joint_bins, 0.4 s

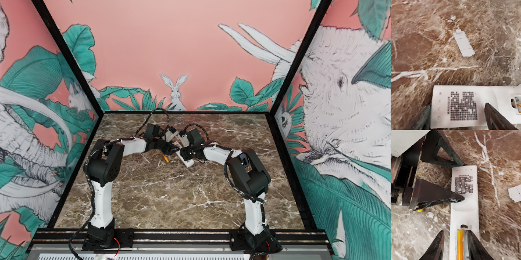R joints 35 113 76 -15 -11 5, 395 8 58, 38 49 -78, 59 -78 -20, 31. L joints -22 123 76 -4 30 18, 460 64 26, 36 -65 -67, -77 -61 17, 67. Camera -119 -57 880, 63 0 -77, 1 -100 0

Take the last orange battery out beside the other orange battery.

128 129 129 128 129 127 85 128 128 128 128 128 128 185
